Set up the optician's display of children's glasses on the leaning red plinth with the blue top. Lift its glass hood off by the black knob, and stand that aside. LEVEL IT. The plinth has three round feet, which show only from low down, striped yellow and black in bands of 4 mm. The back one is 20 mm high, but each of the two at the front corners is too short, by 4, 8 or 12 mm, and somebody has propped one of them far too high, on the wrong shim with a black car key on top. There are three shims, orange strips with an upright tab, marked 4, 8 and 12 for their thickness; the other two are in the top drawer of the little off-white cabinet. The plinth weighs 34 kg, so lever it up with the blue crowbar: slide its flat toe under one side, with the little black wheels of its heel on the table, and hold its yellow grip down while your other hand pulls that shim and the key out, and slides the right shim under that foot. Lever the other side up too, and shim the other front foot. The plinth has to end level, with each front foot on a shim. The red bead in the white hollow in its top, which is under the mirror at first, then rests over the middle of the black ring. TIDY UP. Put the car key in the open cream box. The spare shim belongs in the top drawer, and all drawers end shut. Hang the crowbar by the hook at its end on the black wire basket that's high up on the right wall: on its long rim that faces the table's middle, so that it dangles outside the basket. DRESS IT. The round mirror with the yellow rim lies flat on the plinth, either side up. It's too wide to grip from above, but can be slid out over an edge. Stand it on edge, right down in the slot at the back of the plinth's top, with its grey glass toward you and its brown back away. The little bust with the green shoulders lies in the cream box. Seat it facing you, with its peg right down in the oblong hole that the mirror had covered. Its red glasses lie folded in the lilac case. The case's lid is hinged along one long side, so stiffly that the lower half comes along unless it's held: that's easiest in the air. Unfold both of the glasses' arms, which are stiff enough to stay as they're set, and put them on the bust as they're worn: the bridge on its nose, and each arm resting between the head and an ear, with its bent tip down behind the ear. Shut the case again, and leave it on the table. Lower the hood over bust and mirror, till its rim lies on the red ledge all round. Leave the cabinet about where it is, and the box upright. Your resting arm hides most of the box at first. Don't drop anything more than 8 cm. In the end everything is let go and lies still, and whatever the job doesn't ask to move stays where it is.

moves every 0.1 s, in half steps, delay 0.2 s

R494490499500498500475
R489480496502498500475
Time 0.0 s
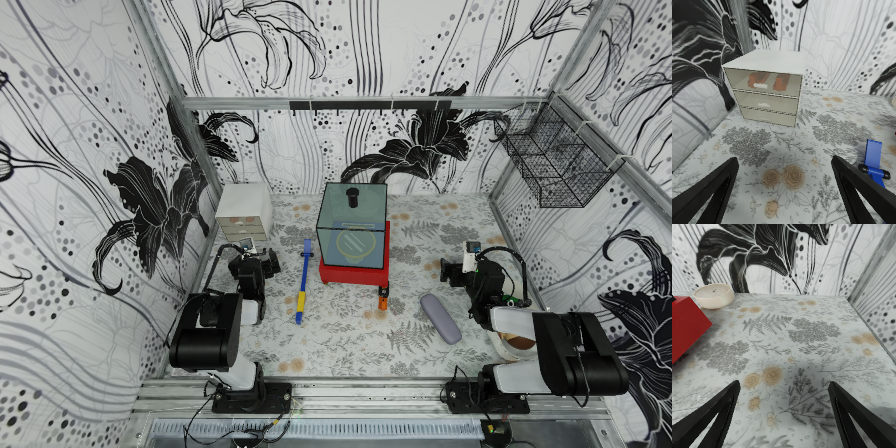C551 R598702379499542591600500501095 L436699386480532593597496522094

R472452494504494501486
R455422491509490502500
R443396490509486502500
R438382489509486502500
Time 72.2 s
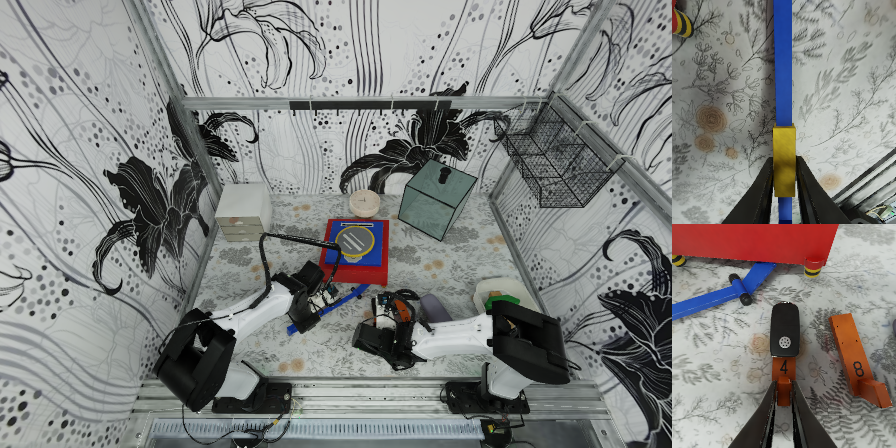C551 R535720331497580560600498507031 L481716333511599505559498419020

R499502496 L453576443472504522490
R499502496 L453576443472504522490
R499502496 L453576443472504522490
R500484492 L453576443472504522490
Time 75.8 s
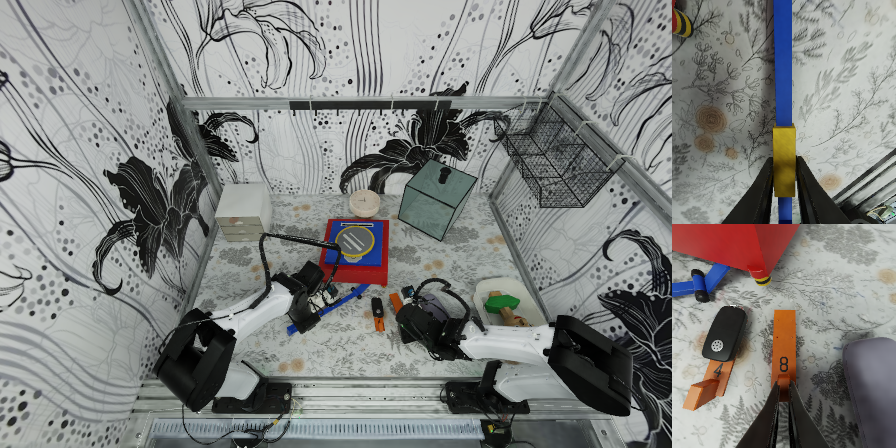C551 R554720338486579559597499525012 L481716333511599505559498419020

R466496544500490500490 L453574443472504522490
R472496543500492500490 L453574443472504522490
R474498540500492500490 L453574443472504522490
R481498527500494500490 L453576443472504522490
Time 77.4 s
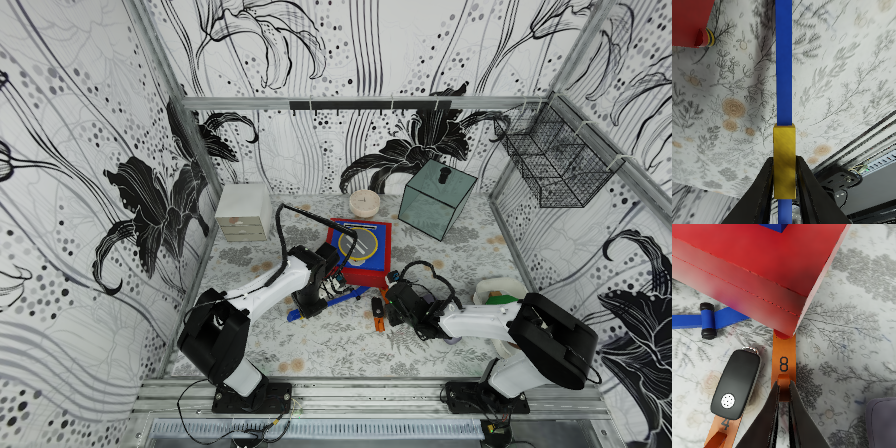C551 R546720350481579558595499532012 L482704336494600495556499417020

L523500513492496512490
L530482518489496517490
L528464518486496521490
L514470507490496519490
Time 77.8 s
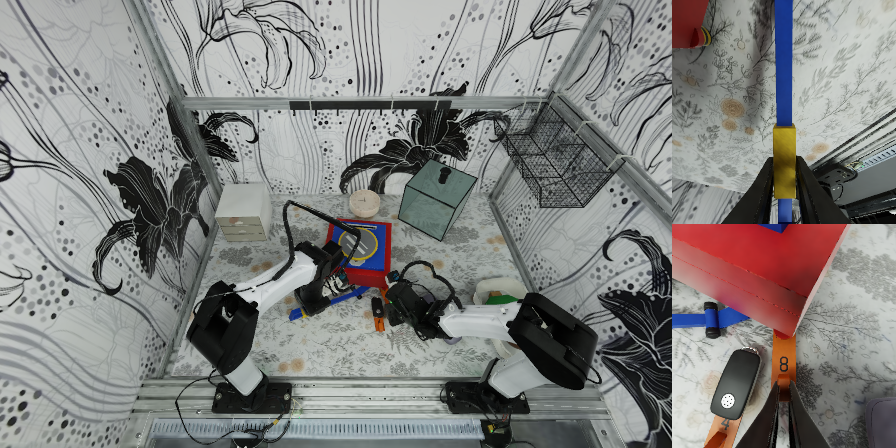C551 R546720350481579558595499532012 L484704337489599491556498417020

L506482501494496511490
L502494498499494506490
L504498501499494504490
L504498501
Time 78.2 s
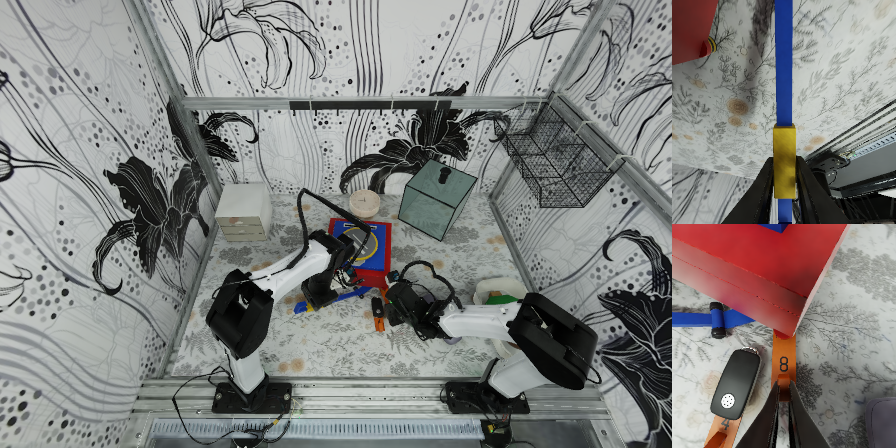C551 R546720350481580558595499532012 L486700338482597486556498417020

L505498503
L507502505
L506504507
L506504507
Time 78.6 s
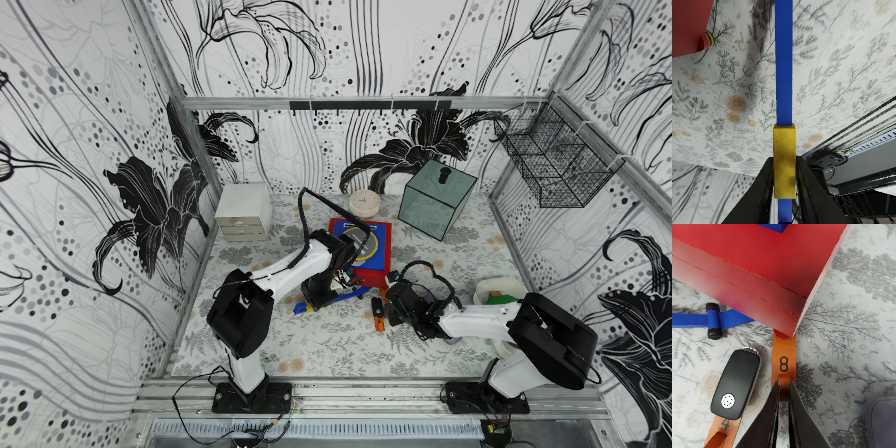C551 R546720350481580558595499532012 L486699337480597484557498418020

L504504507
L503504505
L501504504
L501504504
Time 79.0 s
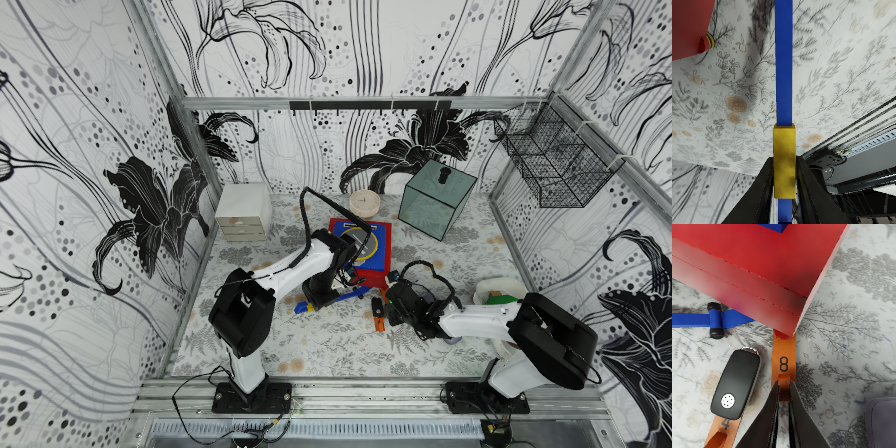C551 R546720350481580558595499532012 L487699338480597484557498418020

L501504504
L501504504
L501504504
hold
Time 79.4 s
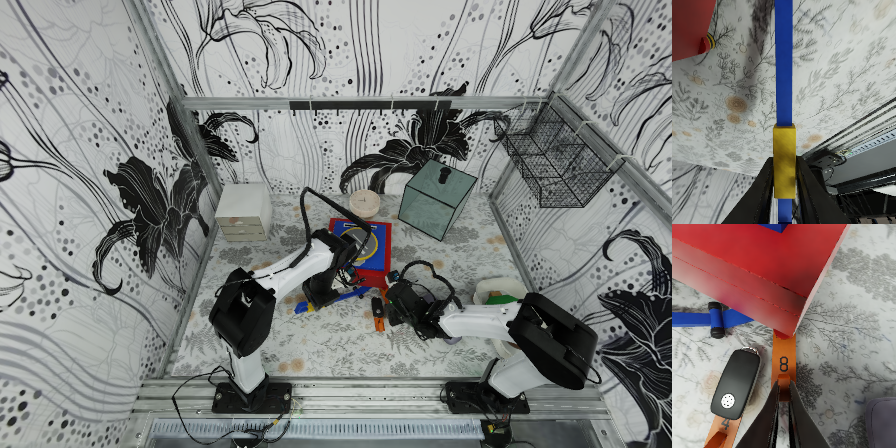C551 R546720350481580558595499532012 L487699338480597484557498418020

hold
hold
hold
hold
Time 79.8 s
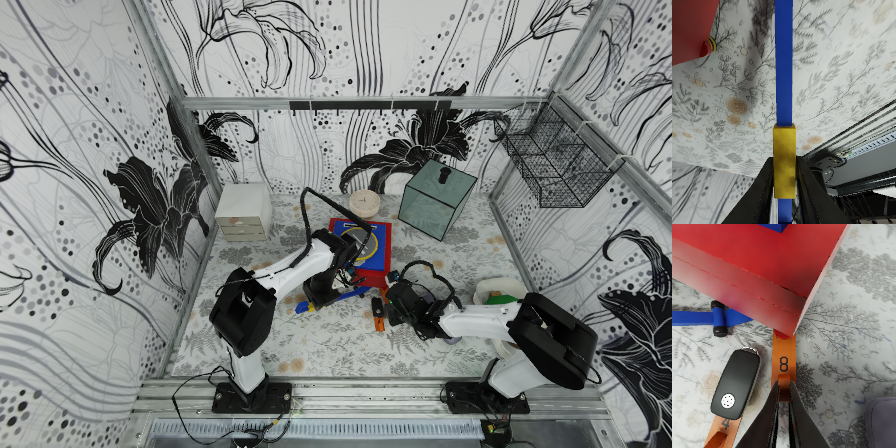C551 R546720350481580558595499532012 L487700338481597485558499418020

hold
hold
R500498502500500502524
R500498502500500502524
R500500500500500502520
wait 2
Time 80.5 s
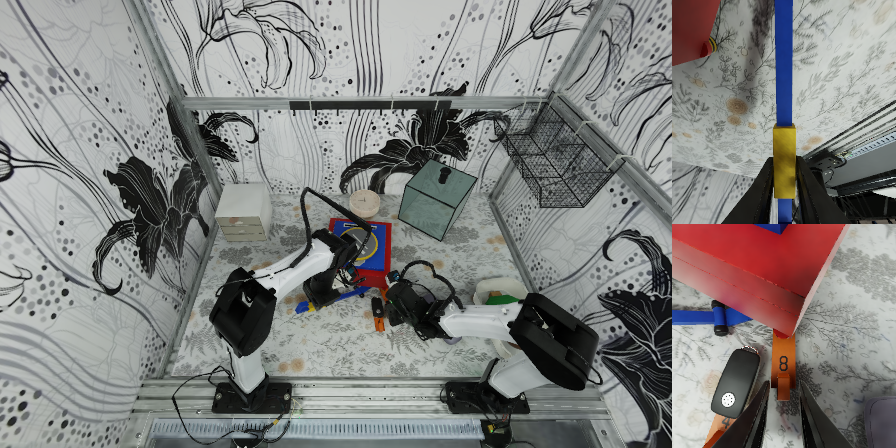C551 R546720350482580558595499532033 L487700338481597485558499418020

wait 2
R500488498 L483498489
R501474494 L471498480
R499448484496504499516 L461496471
R495428475491508498516 L454488469
